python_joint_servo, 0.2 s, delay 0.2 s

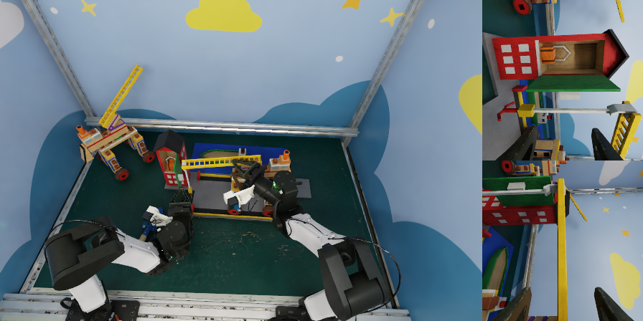R joints 22 85 42 43 -31 -90, 374 -66 247, 61 79 -2, 1 1 100, 61. L joints -55 101 27 73 -62 -90, 325 107 153, 99 13 -1, 1 -2 100, 55. Camera -115 -76 901, 62 -1 -78, 3 -100 3
right.servo_j([0.384, 1.492, 0.724, 0.758, -0.547, -1.568])
right.gripper.move(0.061)
left.servo_j([-0.960, 1.757, 0.477, 1.270, -1.075, -1.564])
left.gripper.move(0.055)

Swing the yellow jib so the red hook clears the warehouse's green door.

right.servo_j([0.431, 1.569, 0.774, 0.805, -0.484, -1.567])
right.gripper.move(0.062)
left.gripper.move(0.056)
